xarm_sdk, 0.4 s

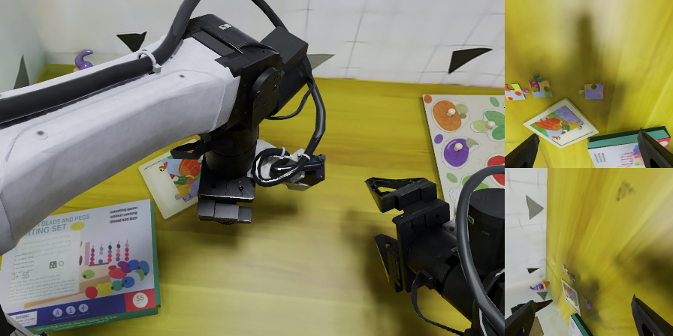R 225 -157 98, 68 33 -66, -60 -27 -75, 88. L 258 45 92, -3 7 -100, -100 1 3, 91. Camera 60 -2 579, 42 3 -91, 4 -100 -1
right.set_servo_cartesian([224.8, -157.1, 97.7, -131.0, 0.7, -64.8])
right.set_gripper_position(817)
left.set_servo_cartesian([258.2, 44.7, 92.2, 178.4, 4.2, -90.9])
left.set_gripper_position(839)

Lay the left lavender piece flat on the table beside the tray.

right.set_servo_cartesian([226.3, -156.5, 100.5, -130.1, 0.7, -64.8])
right.set_gripper_position(821)
left.set_servo_cartesian([257.7, 46.6, 93.0, 178.4, 4.2, -90.9])
left.set_gripper_position(850)
